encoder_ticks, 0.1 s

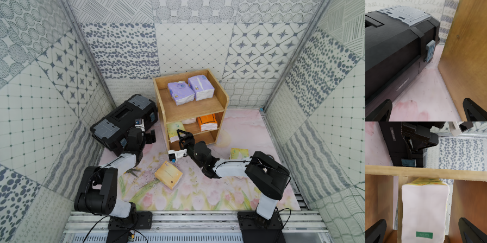R joints 52 105 50 49 17 -89, 353 72 198, 81 58 -11, 8 7 99, 90. L joints -6 84 38 22 -5 -6, 427 274 153, 90 -2 -43, 1 -100 8, 91. Camera -118 57 900, 64 0 -77, 0 -100 0
2642,3238,2622,2600,2241,1034,90,1977,3002,2478,2300,1997,1976,91

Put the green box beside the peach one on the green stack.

2620,3319,2666,2597,2208,1040,91,1977,3002,2478,2300,1997,1976,91
